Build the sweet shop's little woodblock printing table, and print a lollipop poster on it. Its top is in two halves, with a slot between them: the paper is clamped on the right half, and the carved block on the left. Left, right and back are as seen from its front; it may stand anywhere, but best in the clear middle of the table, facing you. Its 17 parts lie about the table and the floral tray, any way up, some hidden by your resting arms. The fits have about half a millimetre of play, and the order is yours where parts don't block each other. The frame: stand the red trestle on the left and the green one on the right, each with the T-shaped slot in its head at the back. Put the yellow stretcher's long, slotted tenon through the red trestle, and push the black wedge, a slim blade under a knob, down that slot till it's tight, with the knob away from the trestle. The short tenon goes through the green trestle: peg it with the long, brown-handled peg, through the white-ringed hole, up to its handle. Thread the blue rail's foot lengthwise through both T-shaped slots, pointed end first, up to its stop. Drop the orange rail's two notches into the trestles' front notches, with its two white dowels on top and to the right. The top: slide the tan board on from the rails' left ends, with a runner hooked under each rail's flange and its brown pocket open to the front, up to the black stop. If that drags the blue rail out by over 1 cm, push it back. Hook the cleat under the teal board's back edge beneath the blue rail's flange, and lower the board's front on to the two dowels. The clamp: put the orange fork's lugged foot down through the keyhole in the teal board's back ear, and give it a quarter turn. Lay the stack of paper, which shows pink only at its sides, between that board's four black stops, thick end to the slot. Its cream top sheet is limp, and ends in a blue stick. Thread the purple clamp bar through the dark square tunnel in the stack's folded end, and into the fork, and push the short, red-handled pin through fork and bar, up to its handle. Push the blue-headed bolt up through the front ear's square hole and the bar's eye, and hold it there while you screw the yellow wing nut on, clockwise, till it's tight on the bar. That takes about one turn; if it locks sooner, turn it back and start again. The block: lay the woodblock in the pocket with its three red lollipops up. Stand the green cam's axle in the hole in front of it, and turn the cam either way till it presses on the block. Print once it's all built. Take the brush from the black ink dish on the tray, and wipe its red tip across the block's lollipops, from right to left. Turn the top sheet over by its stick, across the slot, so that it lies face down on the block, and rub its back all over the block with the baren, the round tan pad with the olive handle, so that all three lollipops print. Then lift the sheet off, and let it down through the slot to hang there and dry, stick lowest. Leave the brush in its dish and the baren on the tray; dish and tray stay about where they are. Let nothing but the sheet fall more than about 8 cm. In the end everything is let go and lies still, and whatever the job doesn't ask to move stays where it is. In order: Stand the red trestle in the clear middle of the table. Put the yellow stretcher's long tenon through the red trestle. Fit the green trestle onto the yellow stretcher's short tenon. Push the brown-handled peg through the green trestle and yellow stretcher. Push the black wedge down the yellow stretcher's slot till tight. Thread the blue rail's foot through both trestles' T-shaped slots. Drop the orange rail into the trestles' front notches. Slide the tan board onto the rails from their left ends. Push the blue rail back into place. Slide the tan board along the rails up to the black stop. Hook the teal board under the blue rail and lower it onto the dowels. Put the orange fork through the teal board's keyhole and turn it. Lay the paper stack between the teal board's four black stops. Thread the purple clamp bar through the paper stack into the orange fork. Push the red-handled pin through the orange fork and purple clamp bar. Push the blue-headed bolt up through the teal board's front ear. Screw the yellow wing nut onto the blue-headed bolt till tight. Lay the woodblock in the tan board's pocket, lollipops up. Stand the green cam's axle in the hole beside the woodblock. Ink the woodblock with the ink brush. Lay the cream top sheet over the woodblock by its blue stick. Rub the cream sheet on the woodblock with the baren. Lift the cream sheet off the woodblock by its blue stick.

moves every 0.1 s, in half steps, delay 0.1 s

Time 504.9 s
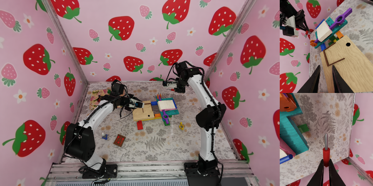C550 R567672397499595531509470595014 L503668366581554523482560422030

R474516465491454482490
R475522471492464488490
R478520479494476492490
R479516490498484496490
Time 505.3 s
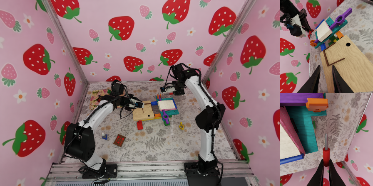C550 R563674392501597526489474596014 L503668366581554523482560422030

R480514496501490498490
R480514496500492500490
R480510496
R479508498
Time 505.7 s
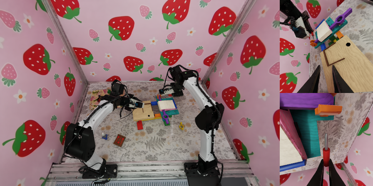C550 R562677392501597526486474596014 L503668366581554523482560422030

R480510496
R483508496
R485506496
R490502497
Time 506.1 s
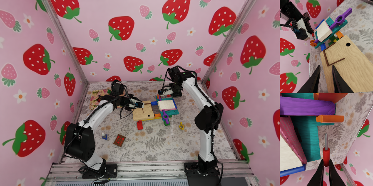C550 R560678392501597526485474596014 L503668366581554523482560422030

R490502497
R490502497
R491500495
R491500495
R494500495
